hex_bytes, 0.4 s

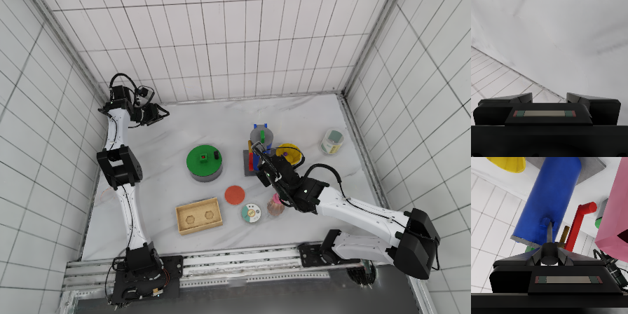R 84 732 419, -26 47 84, -82 35 -45, 23. L -329 840 701, 62 63 46, -75 65 11, 47. Camera 933, -2 86 50, 100 2 0

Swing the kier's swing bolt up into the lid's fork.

75F78A80764EAAE8DACEB80080080080080080081C
